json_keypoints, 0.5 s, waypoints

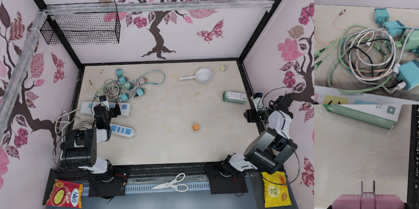R 272 -476 104, 47 4 -88, 8 -100 0, 65. L 386 318 80, 91 5 -41, 6 -100 2, 94. Camera -99 37 980, 46 0 -89, -4 -100 -2
{"right": {"points": [215.2, -481.2, 209.7, 268.5, -434.1, 104.2, 275.0, -518.6, 103.8]}, "left": {"points": [276.4, 312.3, 129.2, 389.1, 261.0, 81.1, 382.5, 374.6, 79.1]}}

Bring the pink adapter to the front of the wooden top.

{"right": {"points": [48.2, -464.9, 184.5, 106.9, -431.2, 80.2, 106.9, -496.4, 79.5]}, "left": {"points": [276.5, 312.3, 129.3, 389.1, 261.0, 81.2, 382.5, 374.6, 79.2]}}
